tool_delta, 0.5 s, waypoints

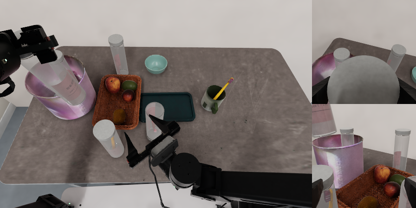R -37 452 201, -63 4 77, 77 3 63, 87. L -259 228 275, -21 44 87, 96 -9 27, 65. Camera 700, 2 85 53, 100 -2 0

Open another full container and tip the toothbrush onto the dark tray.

R387442509532491493501 L550466623531515499459
